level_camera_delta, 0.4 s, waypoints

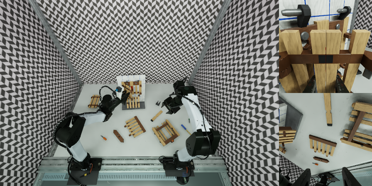R 165 670 402, -39 91 12, 58 34 -74, 45. L -99 667 553, 64 3 77, 77 0 -64, 25. Camera 887, -1 77 63, 100 1 0

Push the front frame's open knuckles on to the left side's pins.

R517620477471517481499 L502498499501501499475
